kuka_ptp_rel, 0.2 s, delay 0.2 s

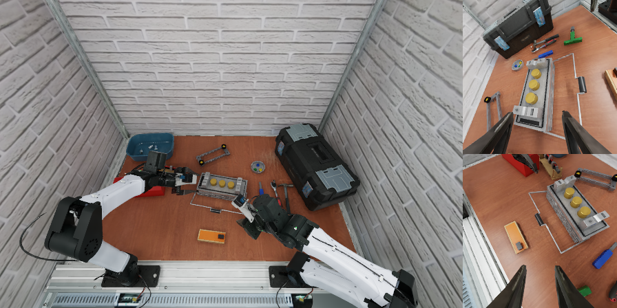R joints 48 46 36 -35 -4 -4, 165 -103 162, 41 56 -72, 80 -59 0, 39. L joints -15 89 54 -17 50 72, 319 84 158, 18 -84 -51, -91 6 -42, 60. Camera -123 -59 886, 64 0 -77, 0 -100 1

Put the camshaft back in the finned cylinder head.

R: PTP_REL {A1 -0.27, A2 0.23, A3 0.60, A4 -1.03, A5 0.24, A6 0.49}
R: GRIP(39.6)
L: PTP_REL {A1 1.62, A2 5.40, A3 8.92, A4 -6.74, A5 -2.83, A6 3.17}
L: GRIP(58.6)
